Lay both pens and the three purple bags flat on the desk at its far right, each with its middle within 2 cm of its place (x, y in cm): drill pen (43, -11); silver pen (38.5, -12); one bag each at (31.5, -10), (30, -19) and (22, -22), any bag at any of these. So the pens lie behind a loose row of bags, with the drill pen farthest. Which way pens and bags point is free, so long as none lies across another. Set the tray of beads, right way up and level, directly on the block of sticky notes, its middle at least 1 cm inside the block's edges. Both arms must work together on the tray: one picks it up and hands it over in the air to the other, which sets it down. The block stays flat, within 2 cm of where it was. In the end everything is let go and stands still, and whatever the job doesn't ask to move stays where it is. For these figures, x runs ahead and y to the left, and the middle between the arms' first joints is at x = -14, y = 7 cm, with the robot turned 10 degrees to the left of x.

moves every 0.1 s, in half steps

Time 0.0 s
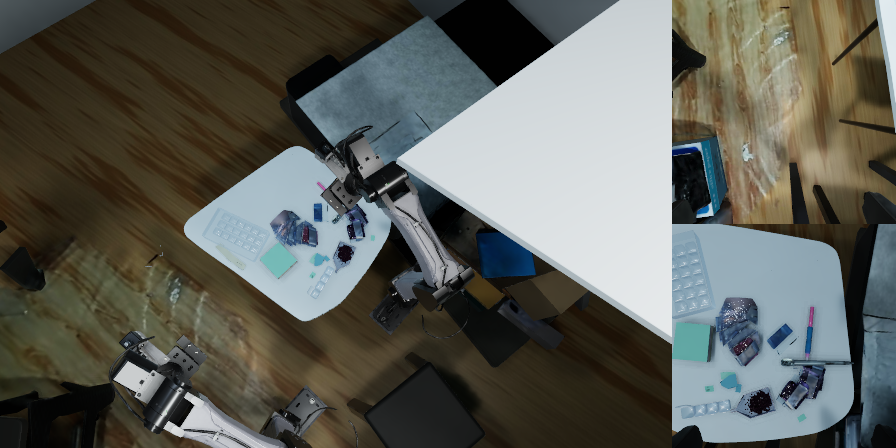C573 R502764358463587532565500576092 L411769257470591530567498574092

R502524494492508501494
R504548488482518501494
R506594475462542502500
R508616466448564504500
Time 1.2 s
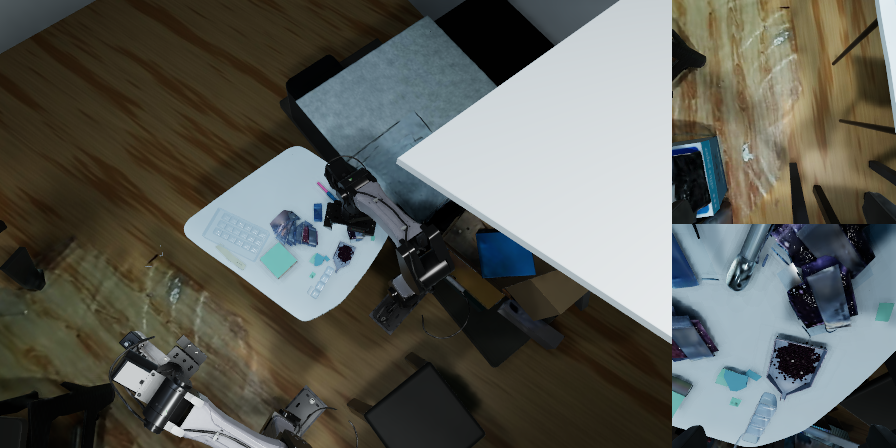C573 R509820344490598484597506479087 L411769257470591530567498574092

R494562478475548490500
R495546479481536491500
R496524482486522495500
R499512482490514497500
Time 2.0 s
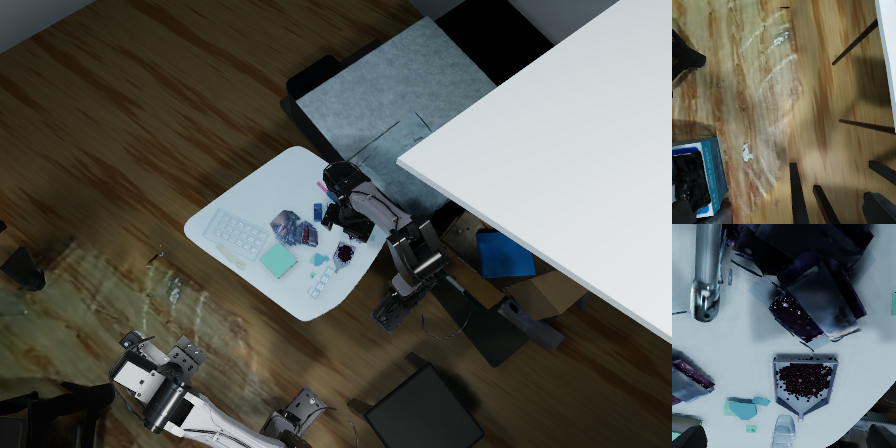C573 R508827344490598480592502461087 L411769257470591530567498574092

R505504479490502497500
R505502484491500499500
R505500486492500497500
R505500489495500496500
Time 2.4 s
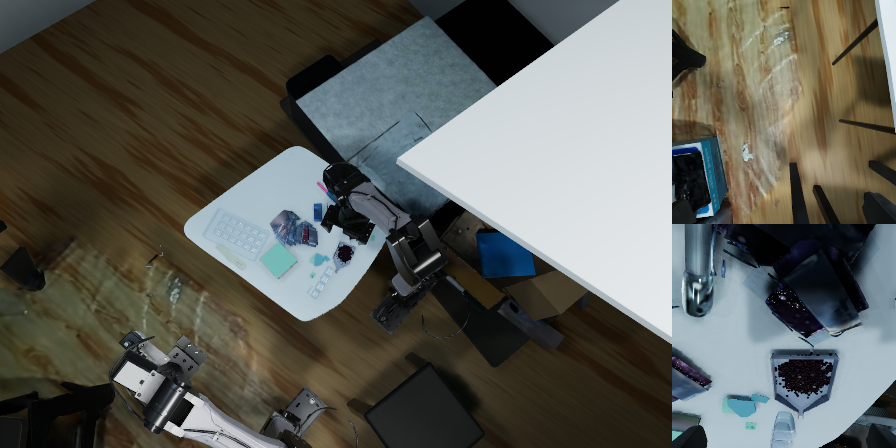C573 R508827343489597478592501460087 L411769257470591530567498574092

R507498490
R506498492
R505498494
R502500497
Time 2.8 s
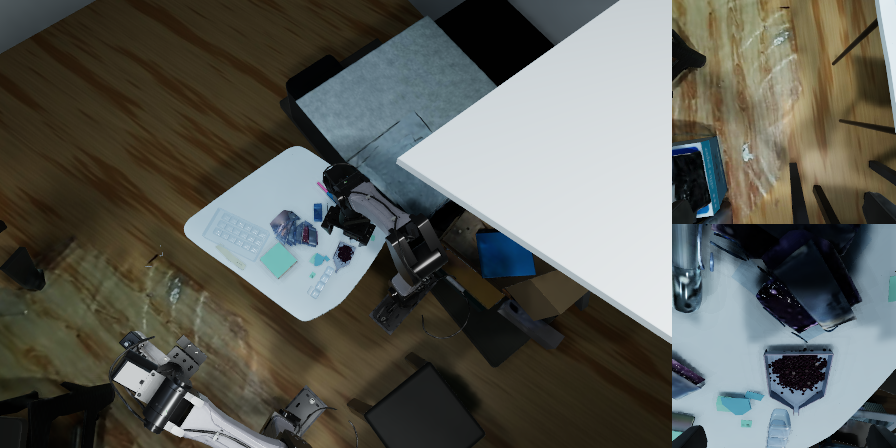C573 R508827341490597476592499460087 L411769257470591530567498574092

hold
hold
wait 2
R503510490
R507522478
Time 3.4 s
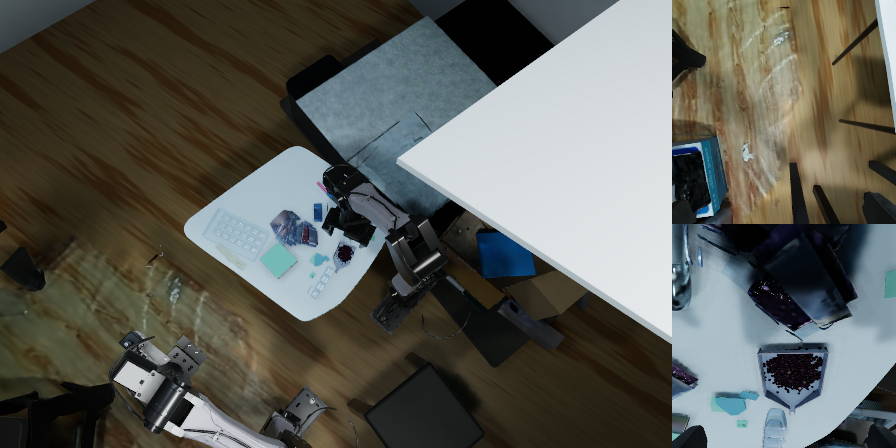C573 R509829339492596474592497460087 L411769257470591530567498574092

R504542481502498501500
R494550498508498506500
R483548520515498511500
R478546526515500511500
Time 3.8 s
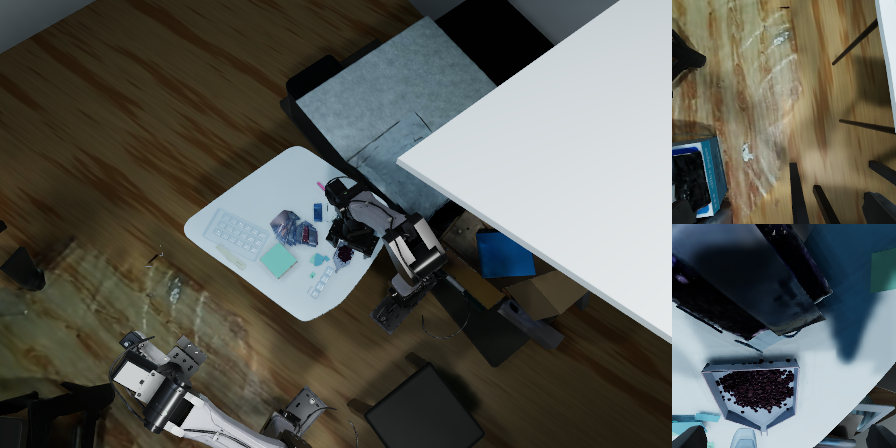C573 R512835334495596471592493461087 L411769257470591530567498574092

R479540529513500509500
R480536527511500508500
R481526526511500508495
R482520524511500508495
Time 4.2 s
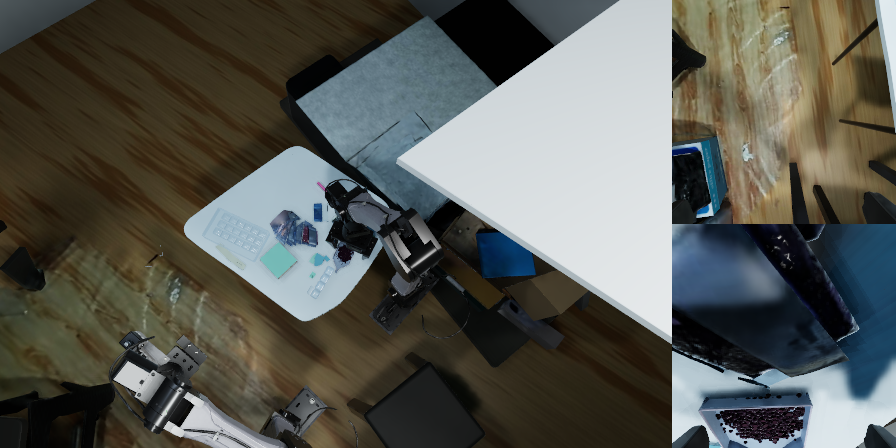C573 R511840335494596472592495461084 L411769257470591530567498574092

R483514523510500507494
R485512521508500506494
R486510519508500506494
R487508518508500506494
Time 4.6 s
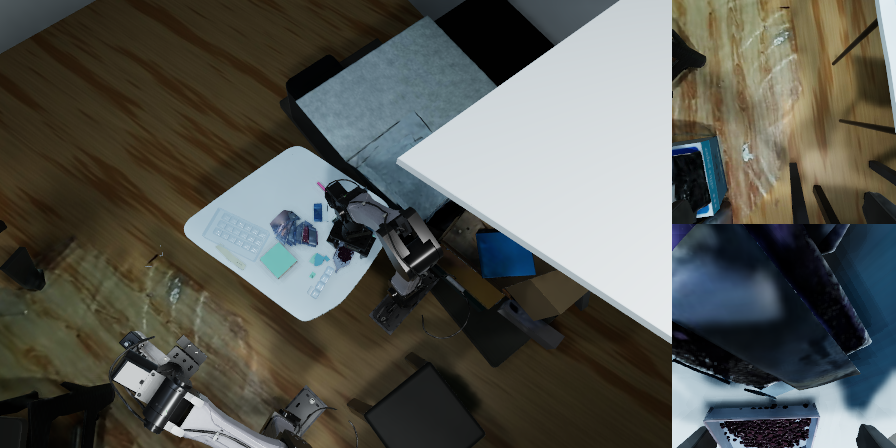C573 R511841335493596473592496461075 L411769257470591530567498574092

R487508518508500506494
R487506518508500506494
R489504515506500505494
R493504510503500502494
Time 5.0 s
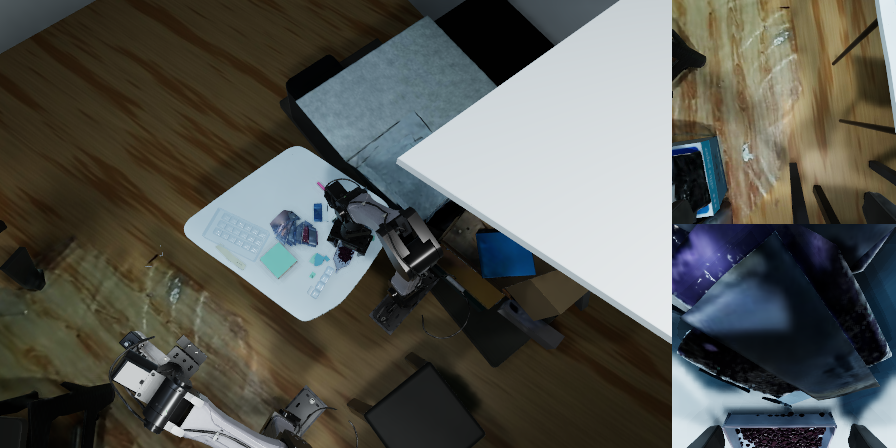C573 R509842337491597476592499461067 L411769257470591530567498574092

R496502505502500501494
R498502503500500500494
R500500503500500500494
R502500501500500500494
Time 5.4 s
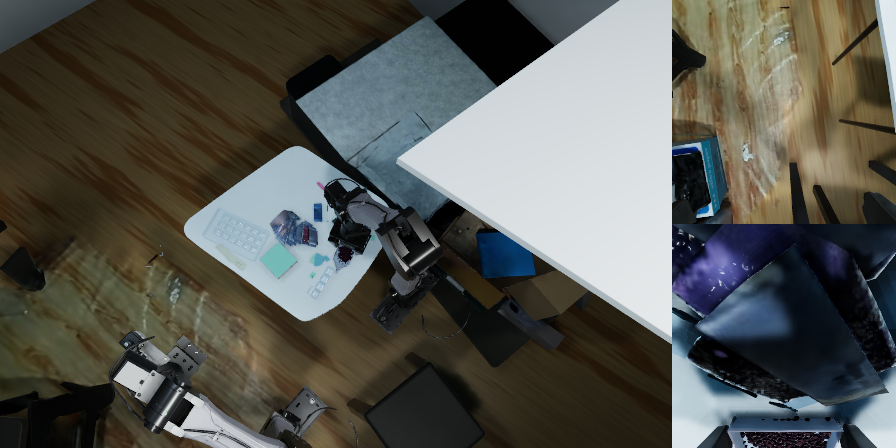C573 R509842337491597476592499461059 L411769257470591530567498574092

R502500501500500500494
R502500501500500500494
R502500501500500500494
R500500503500500500494
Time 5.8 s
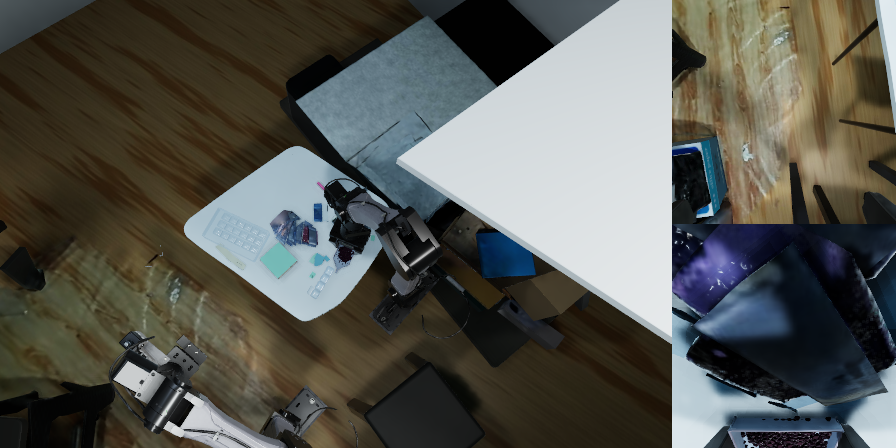C573 R509842337491597476592499461054 L411769257470591530567498574092

R500500500500500500495
R499488502500500500495 L518512513503506500486
R500476503500500500507 L537522527503510500486
R500452503 L576542555510522500492
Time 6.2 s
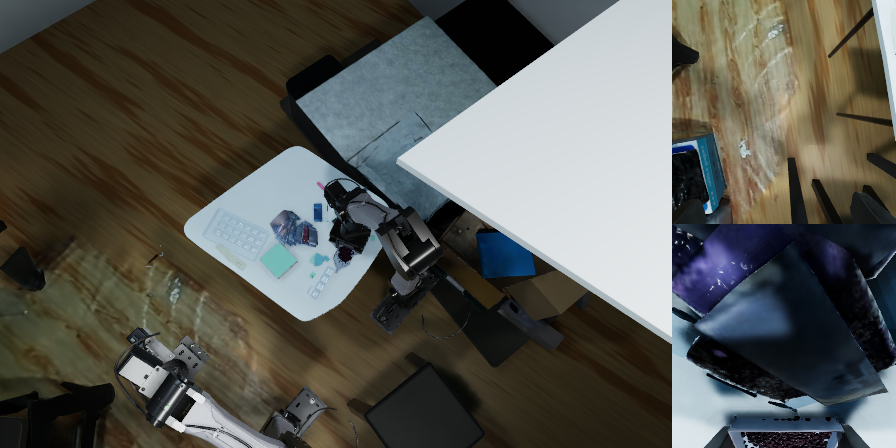C573 R509842337491597476592499461054 L415774260474592530570497571079

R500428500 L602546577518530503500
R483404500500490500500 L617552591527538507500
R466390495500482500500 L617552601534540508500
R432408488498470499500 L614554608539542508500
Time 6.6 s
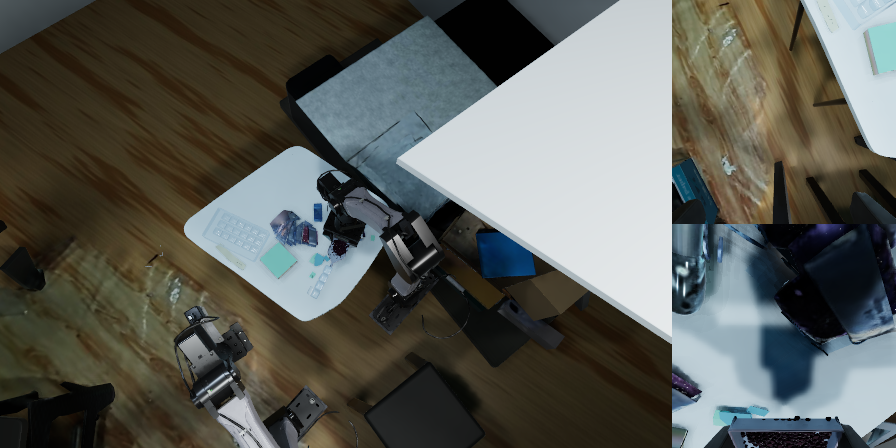C573 R505833340490597478593501464054 L434785270483590539584493553079

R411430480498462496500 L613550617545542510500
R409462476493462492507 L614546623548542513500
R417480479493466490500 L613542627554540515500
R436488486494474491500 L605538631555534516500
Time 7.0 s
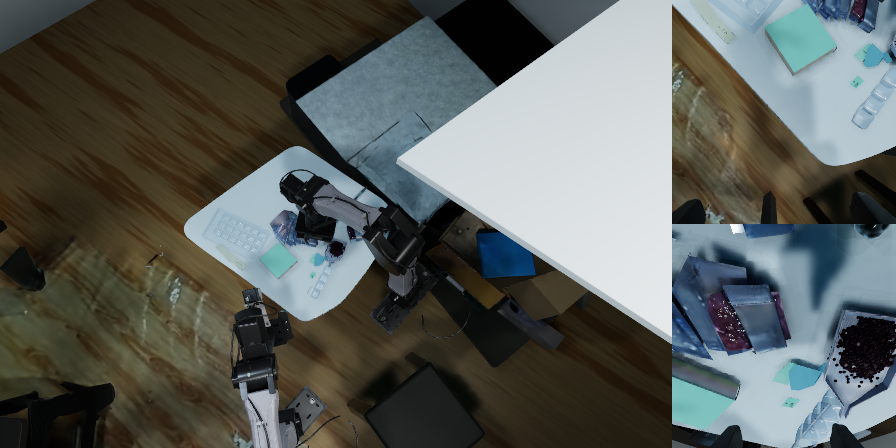C573 R487826339494597477599502485049 L458801284496584554597489524079

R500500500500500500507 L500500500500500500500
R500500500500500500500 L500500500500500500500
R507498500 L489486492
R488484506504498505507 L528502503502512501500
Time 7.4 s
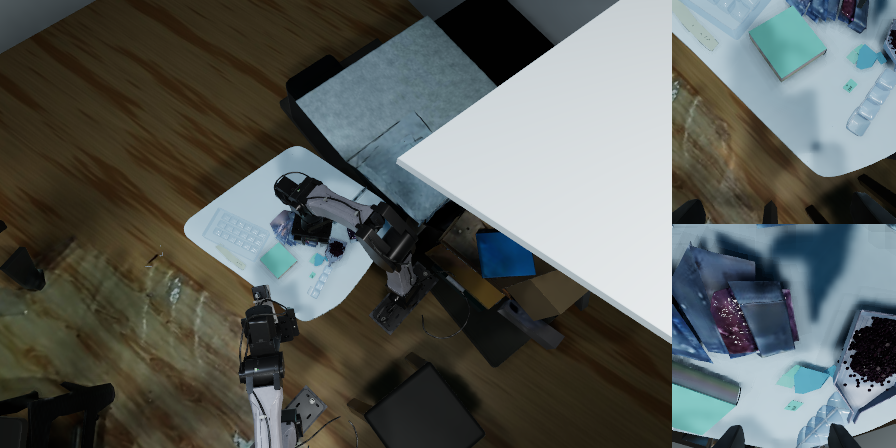C573 R485828338497597475599499487046 L462805288497583556598491518079

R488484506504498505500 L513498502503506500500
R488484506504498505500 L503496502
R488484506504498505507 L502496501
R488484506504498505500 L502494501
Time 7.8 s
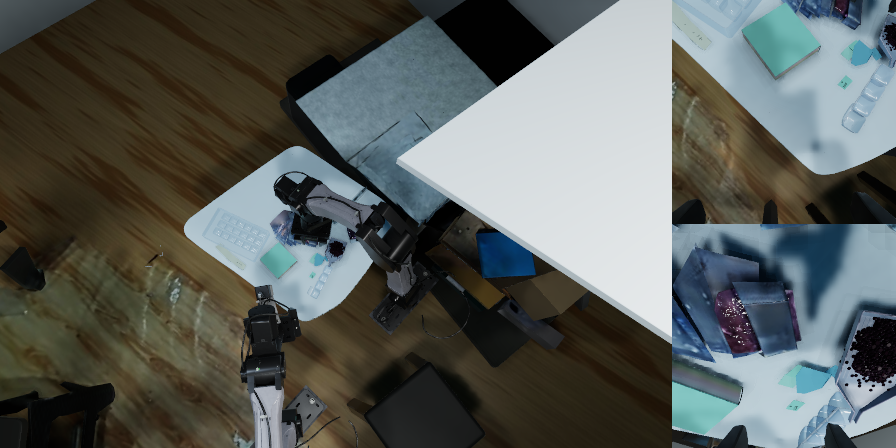C573 R484828338497597475599500487042 L462806287498583556598491517079

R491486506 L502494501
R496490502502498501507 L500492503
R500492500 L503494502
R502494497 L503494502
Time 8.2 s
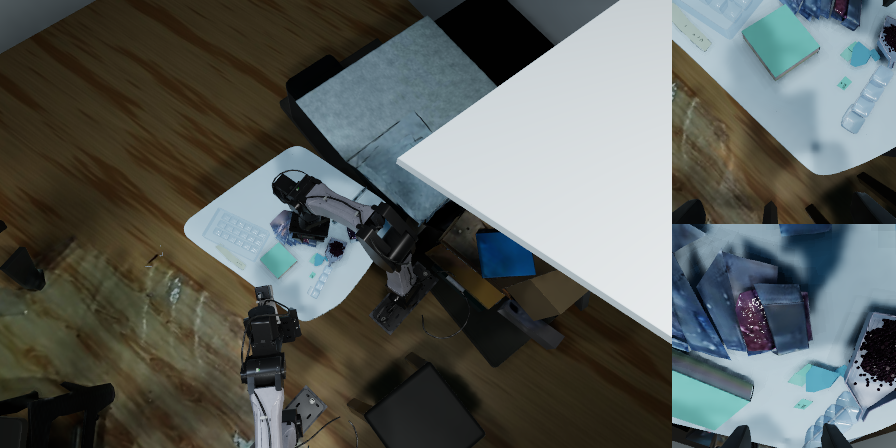C573 R483826339495597477599502488039 L462805287498583556598491517079

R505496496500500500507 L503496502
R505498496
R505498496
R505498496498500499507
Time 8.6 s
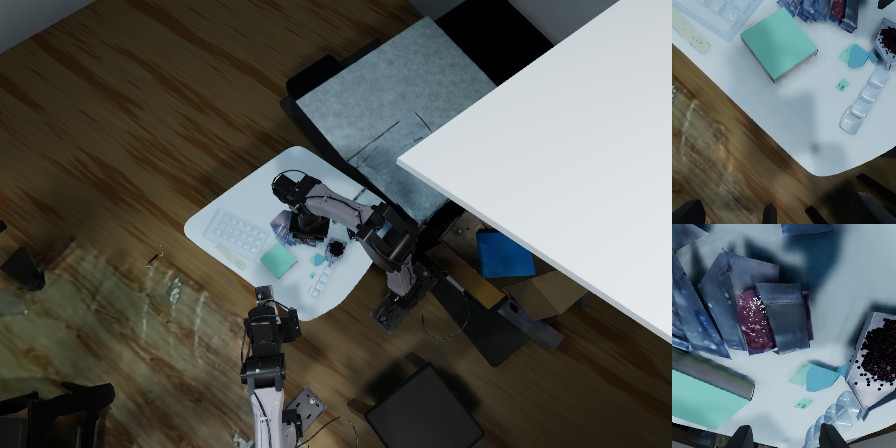C573 R483826339495597477599502488037 L463805288498582557598490517079

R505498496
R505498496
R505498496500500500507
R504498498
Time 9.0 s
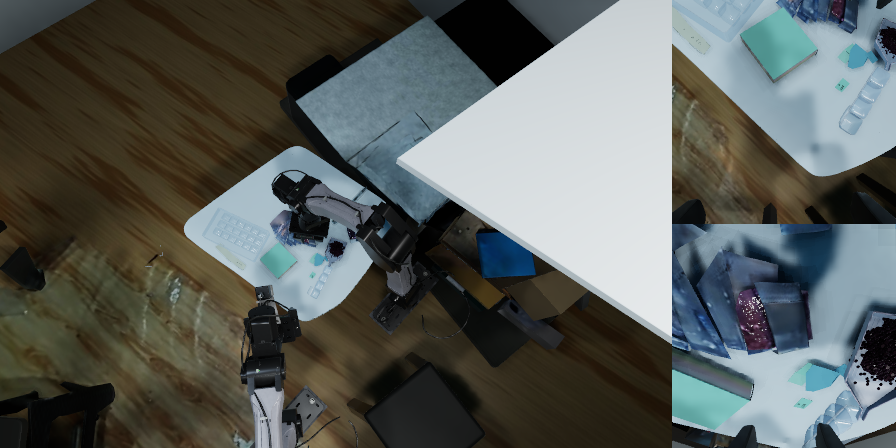C573 R483826339495597476599502488034 L463805288498582557598490517079

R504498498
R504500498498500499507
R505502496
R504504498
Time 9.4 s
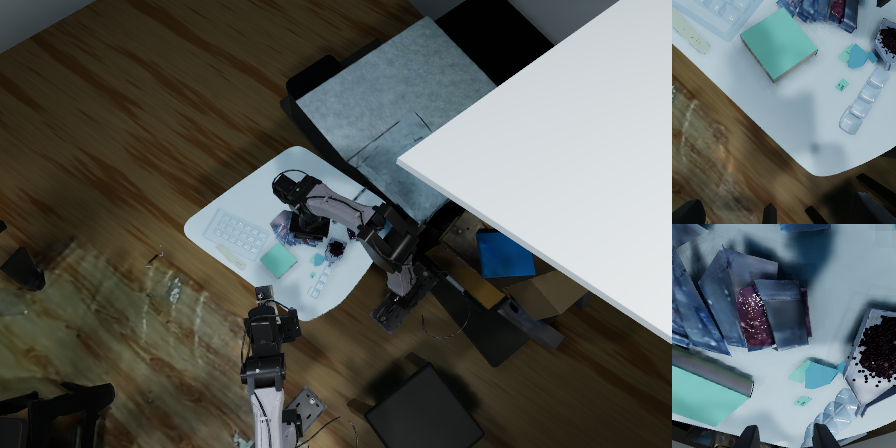C573 R483826339495597477599502488030 L463805288498582557598490517079

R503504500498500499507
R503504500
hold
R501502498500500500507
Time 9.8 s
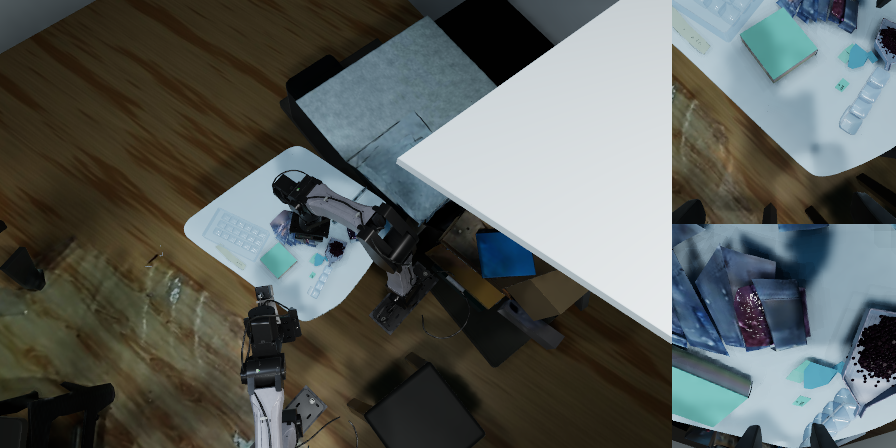C573 R483826339495597476599502488027 L463805288498582557598490517079

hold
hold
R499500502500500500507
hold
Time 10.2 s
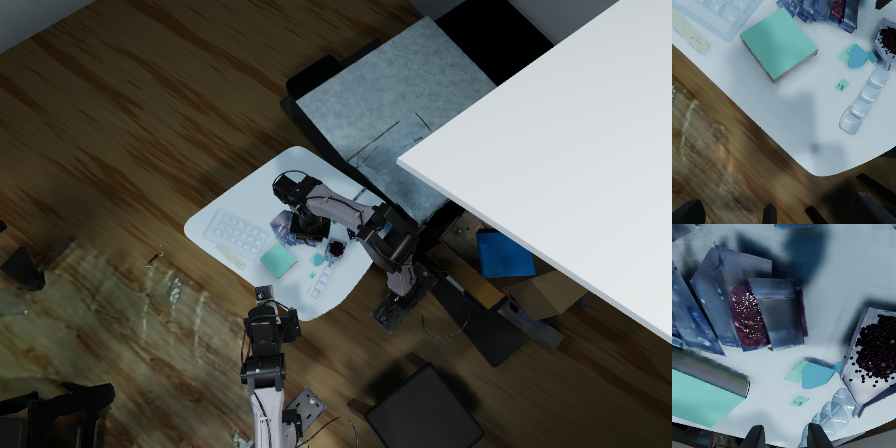C573 R484826338496597476599501488024 L463805288498582557598490517079

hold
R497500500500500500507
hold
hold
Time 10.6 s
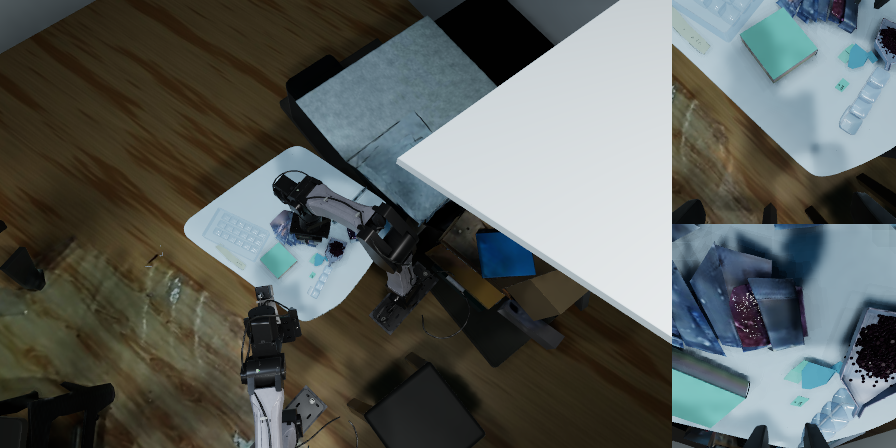C573 R484826338496597476599501488021 L463805288498582557598490517079

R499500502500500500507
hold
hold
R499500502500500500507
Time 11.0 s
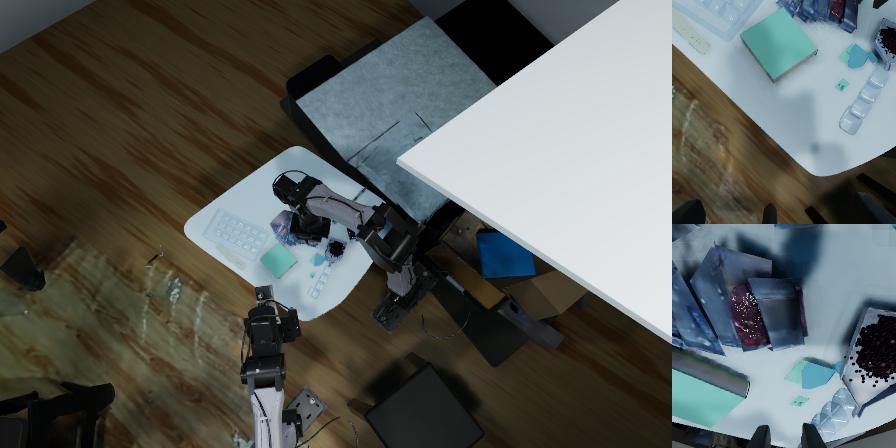C573 R484826338496597476599501488018 L463805288498582557598490517079

hold
hold
R499500502500500500507
hold
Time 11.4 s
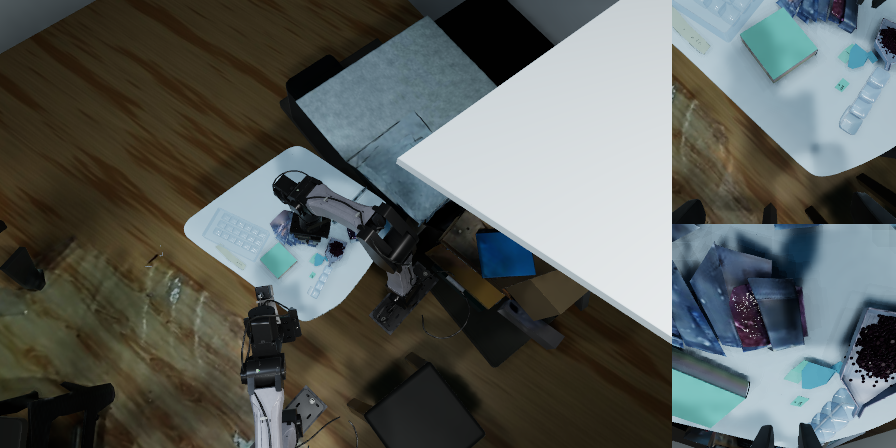C573 R484826338496597476599501488015 L463805288498582557598490517079

hold
R497500500500500500507
hold
hold
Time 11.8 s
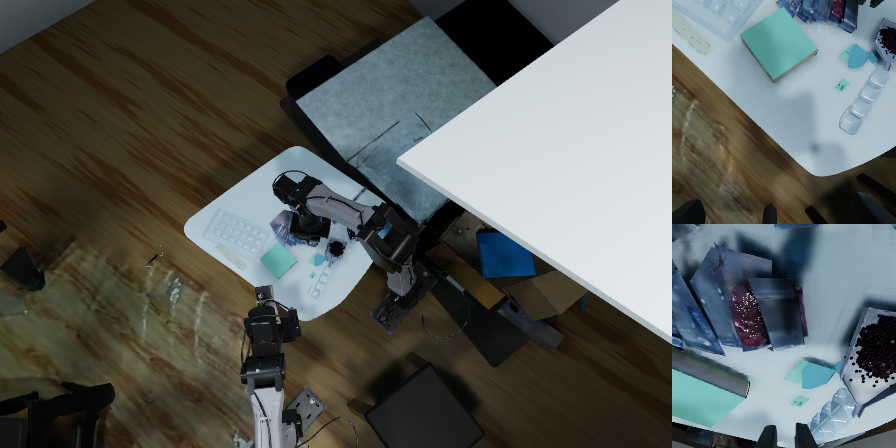C573 R483826338496597476599502488011 L463805288498582557598490517079

R499500502500500500507
hold
hold
R500500500500500500507
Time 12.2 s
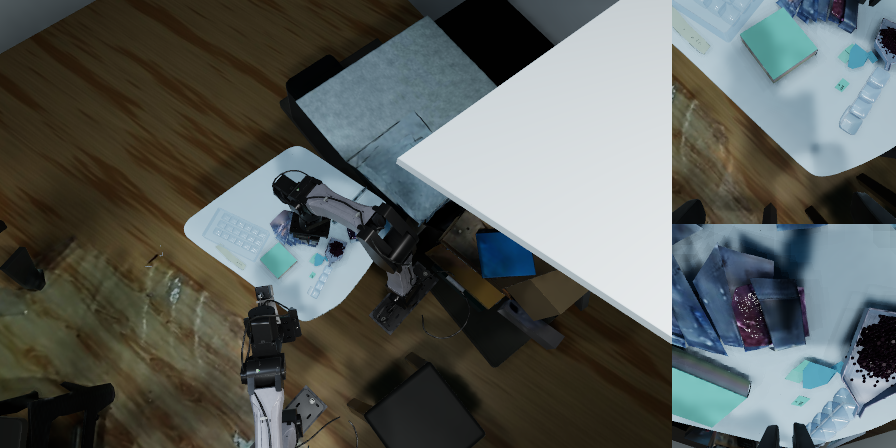C573 R483826339495597476599502488009 L463805288498582557598490517079

hold
hold
R500500500500500500507
hold
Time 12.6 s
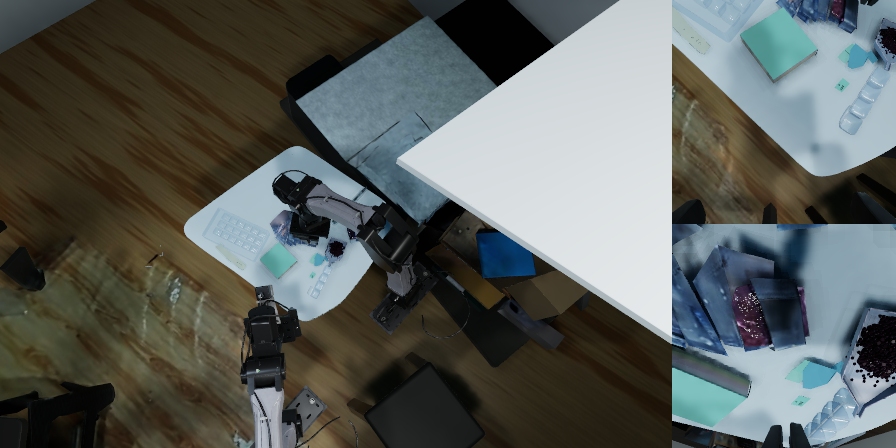C573 R483826339495597476599502488005 L463805288498582557598490517079

hold
R500500500500500500507
hold
hold
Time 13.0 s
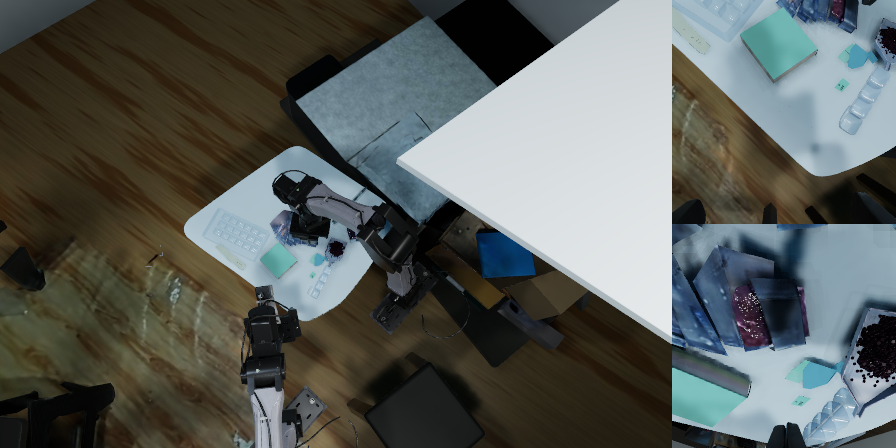C573 R483826339495597476599502488002 L463805288498582557598490517079

R500500500500500500507
hold
hold
R500500500500500500507
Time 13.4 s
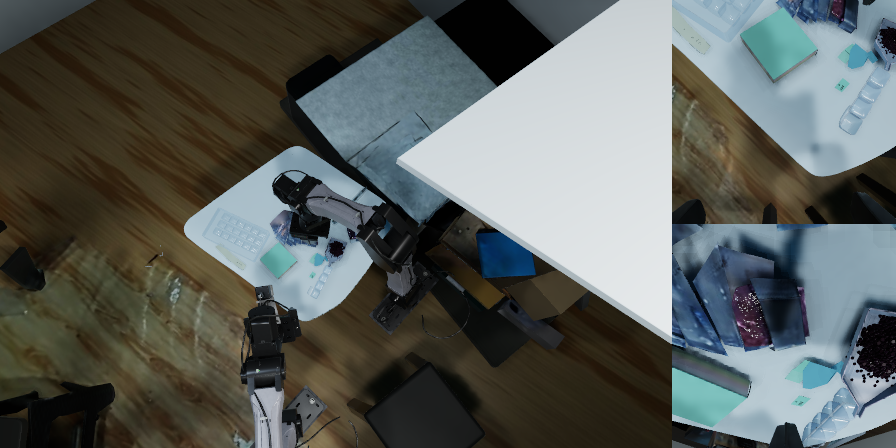C573 R483826339495597476599502488000 L463805288498582557598490517079

hold
R516492502500504500540
R534484505500510500540
R561482508500518500540
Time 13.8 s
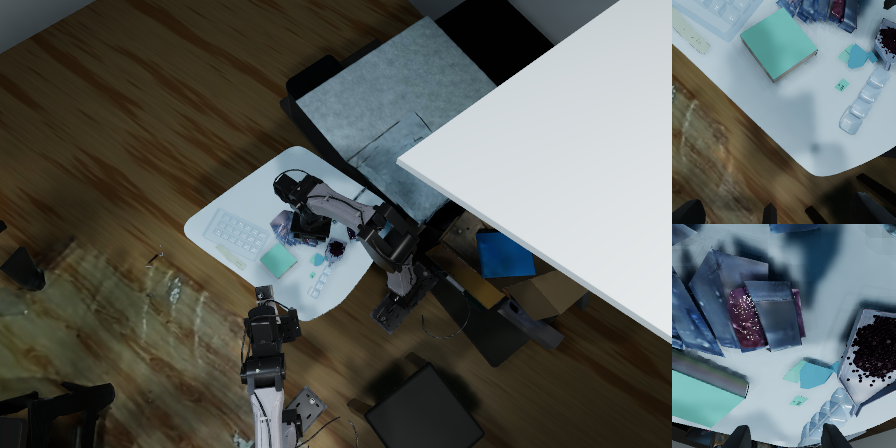C573 R484826339496597476599501487039 L463805288498582557598490517079

R587480509500526500539
R589492503500524500530
R577504499500520500511
R552514496500512500500
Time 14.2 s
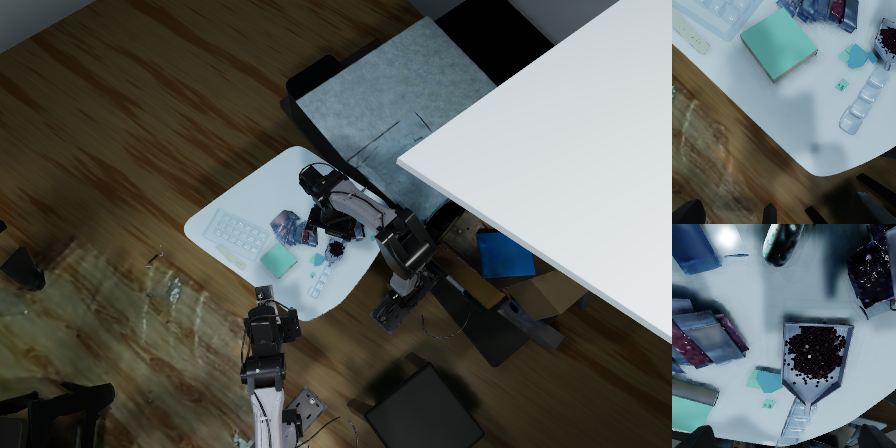C573 R498824341493597476596500472078 L463805288498582557598490517079

R537516497502508501500
R519510501
R508504503506502505500
R501500506508500506500
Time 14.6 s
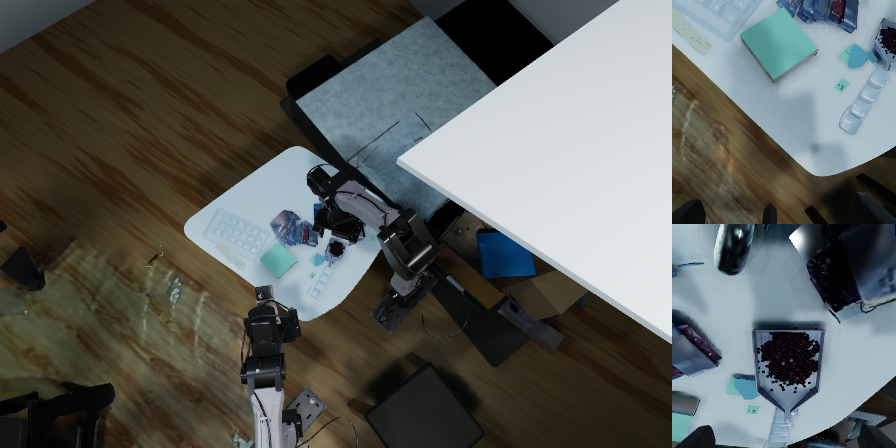C573 R501826340494596474595498470078 L463805288498582557598490517079

R501500506508500506500
R501500506508500506500
R498500506508500506500
R498500506506500505500
R498502506
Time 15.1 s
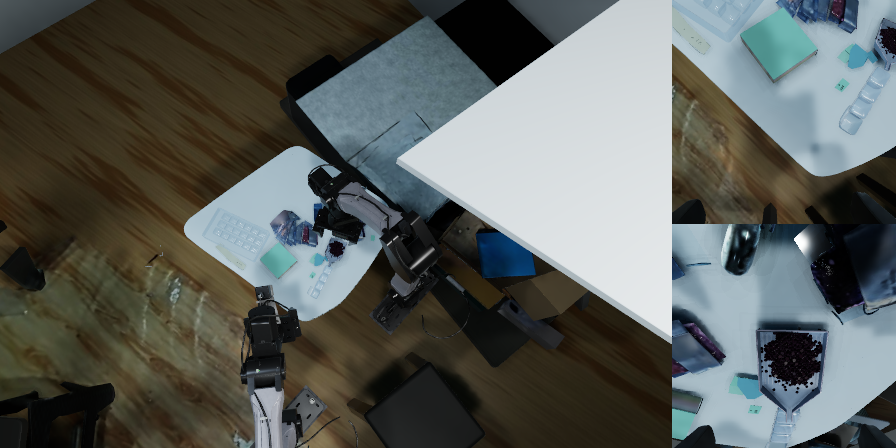C573 R501825340492597476596500471078 L463805288498582557598490517079

R499504504
hold
hold
hold
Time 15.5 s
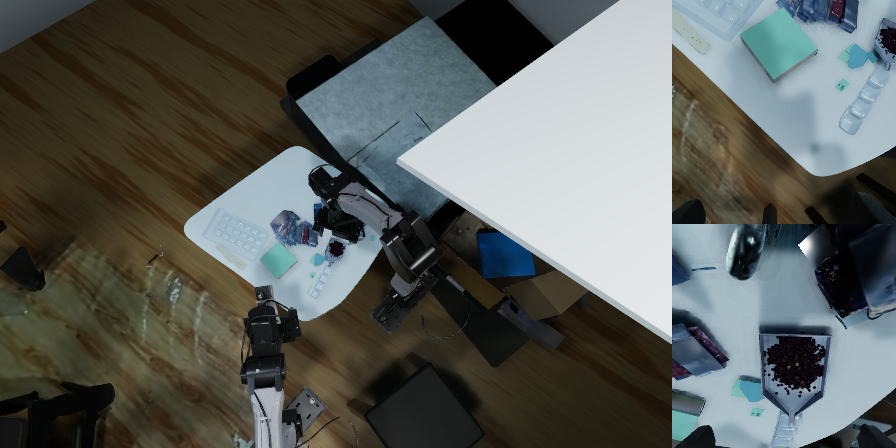C573 R501826341491597477596502470078 L463805288498582557598490517079

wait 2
R507514498498502499500
R511530498497502498500
R511548498495502496500
R503558502495502496500
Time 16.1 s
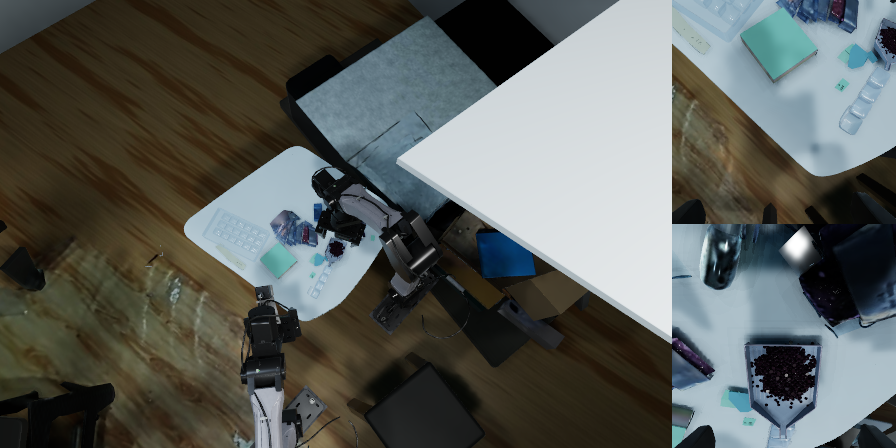C573 R503830340492597476595501469078 L463805288498582557598490517079

R498562503
R498562503
R498552503
R496542505
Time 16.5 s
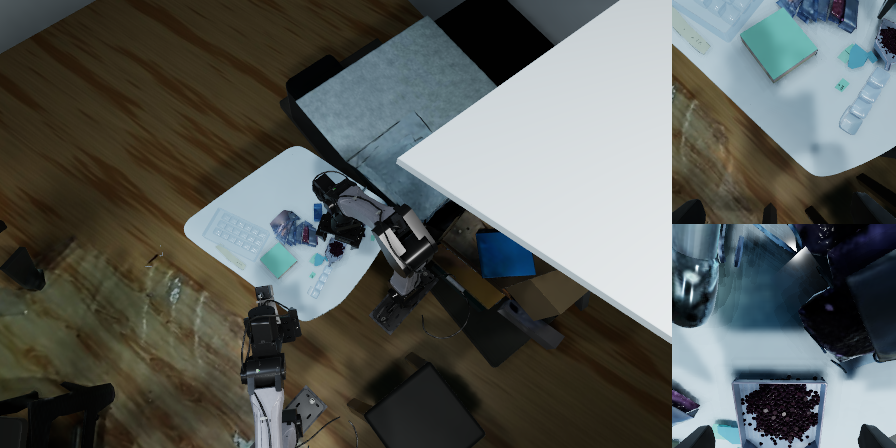C573 R503837340492597476595500469078 L463805288498582557598490517079

R496534505500500497495
R499530502498500496495
R501526498497500498494
R501524496495500496494
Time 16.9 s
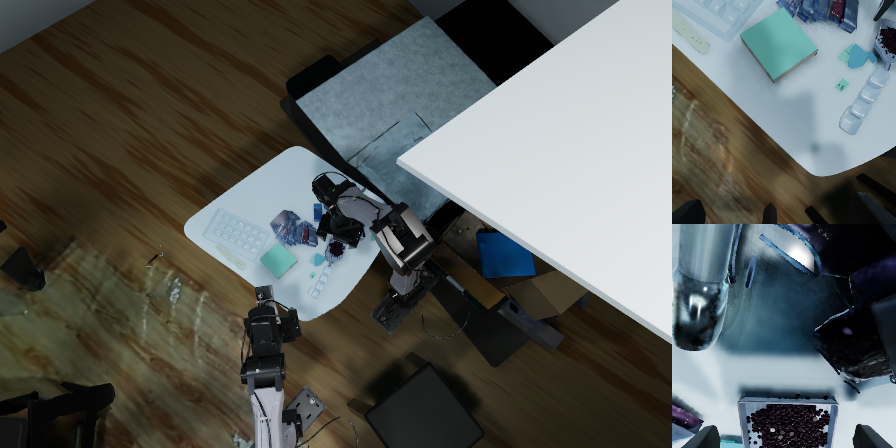C573 R502839341491597477595502469071 L463805288498582557598490517079

R502520494494500495494
R504518495494500495494
R504516495494500495494
R504516495495500496494
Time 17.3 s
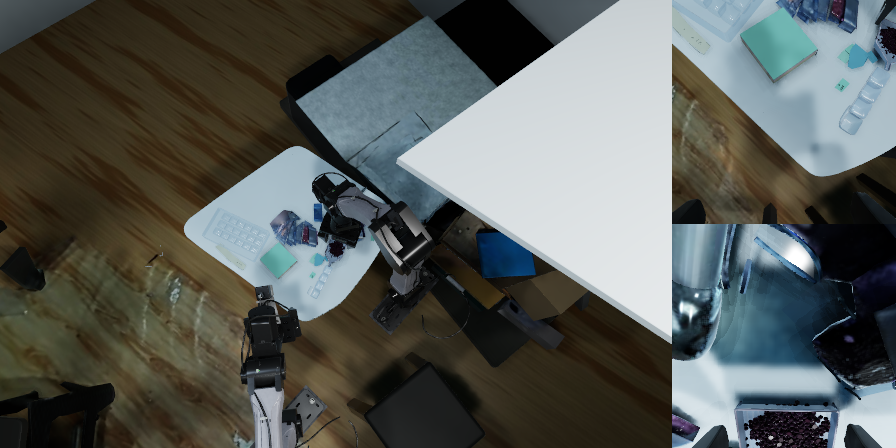C573 R502840341492597476595501469063 L463805288498582557598490517079

R502512497496500495494
R501506498498500496494
R501502498498500499494
R498500499500500500494
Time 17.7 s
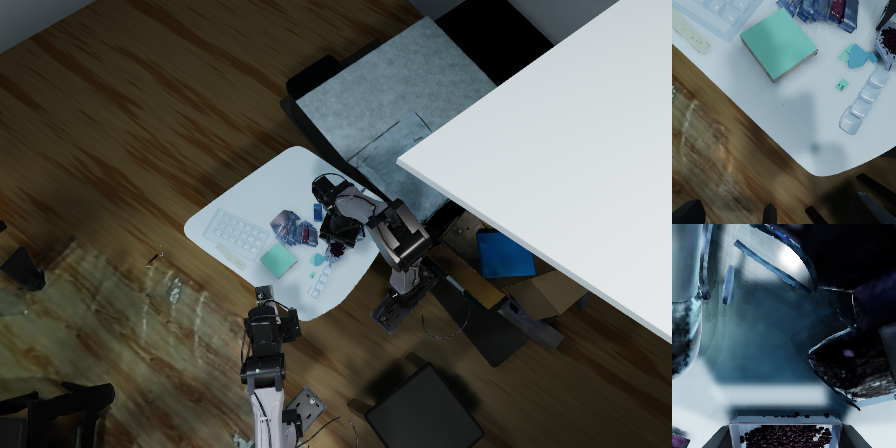C573 R503842340493596475595499469055 L463805288498582557598490517079

R497498500500500500494
R500498500500500500494
R499498502500500500495
R500494500500500500495
R498488499500500500507
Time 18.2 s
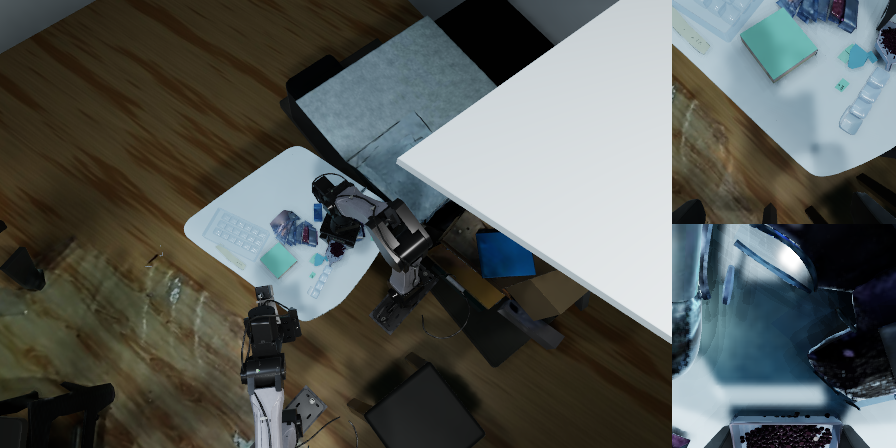C573 R503842340493596475595499469054 L463805288498582557598490517079

R502482497500498500500
R508476493500496500500
R518474486503490500500
R525474479506484499500
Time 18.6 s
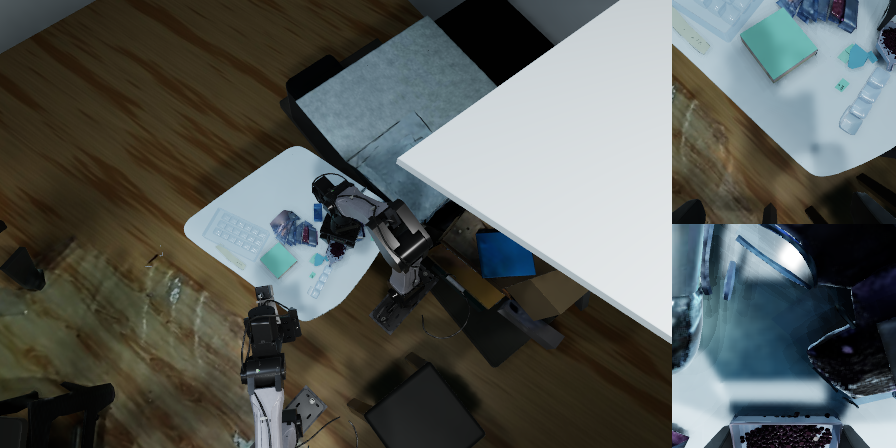C573 R503841340493596475595499470054 L463805288498582557598490517079

R530478475514482495500
R538488471519482491500
R532498476525484489500
R522502487533488489500
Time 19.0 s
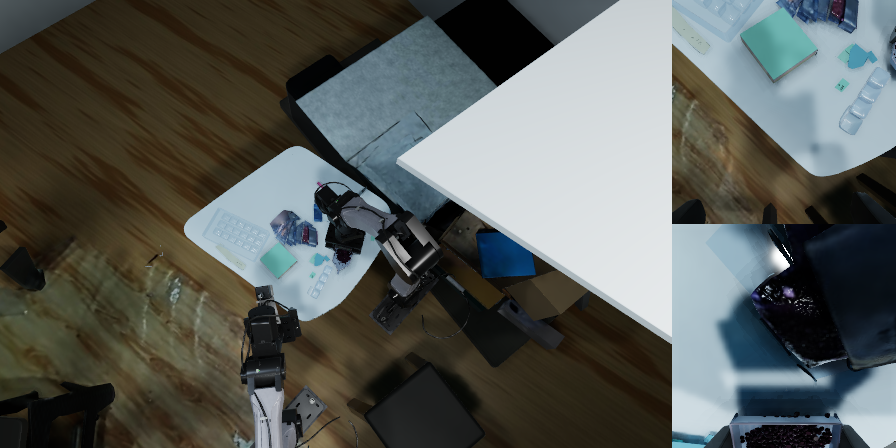C573 R508840335498598481598498479054 L463805288498582557598490517079

R509504504534492495500
R502506514530500497500
R499504519523504499500
R497504518517504500500
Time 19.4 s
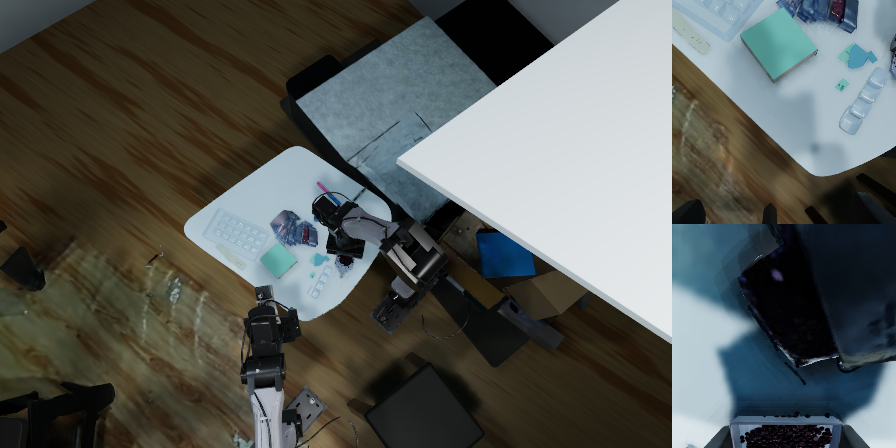C573 R509842335502600491598497483054 L463805288498582557598490517079

R497500515513504502518
R499498512510504503518
R499496509509504501511
R500496507509502501500
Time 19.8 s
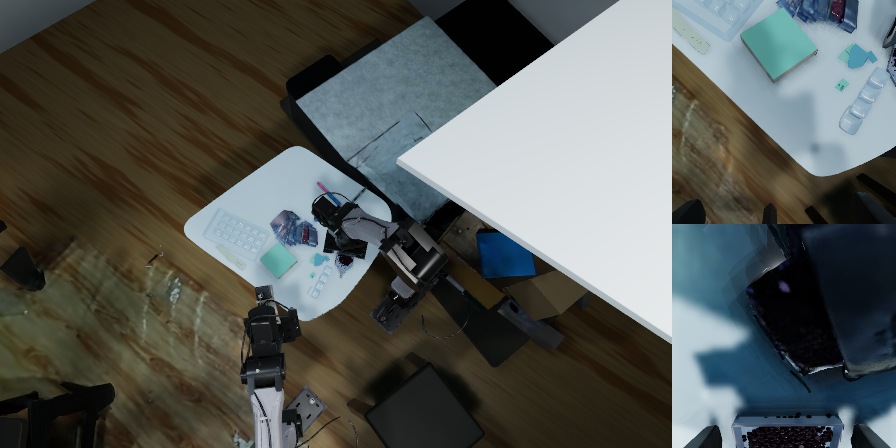C573 R508842335501600492598498482071 L463805288498582557598490517079

R500494507509502501500
R500494507509502501500
R501492506495502504500
R499492504478502506500
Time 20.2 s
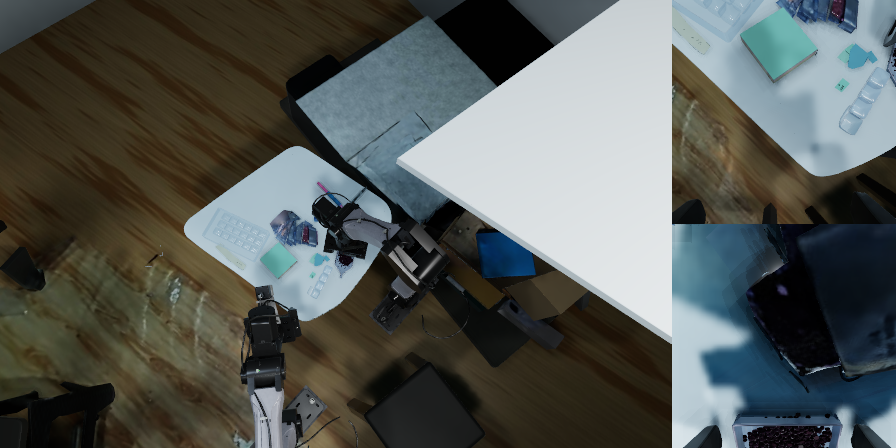C573 R508842336500600494598498481071 L463805288498582557598490517079

R498494503467500508500
R496494499456498510500
R497500488462494507500
R498502479471492506500
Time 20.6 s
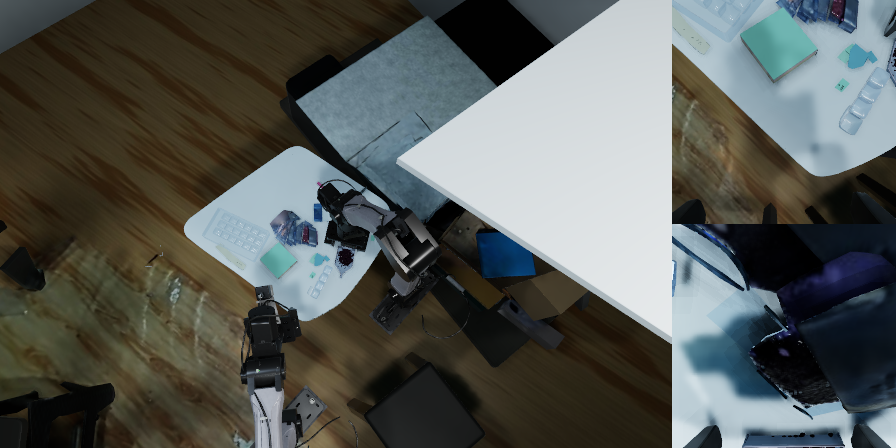C573 R508842340497599484598499478071 L463805288498582557598490517079

R499498474478492503495
R499498477482494501495
R500498480483496500494
R500498483484496501494
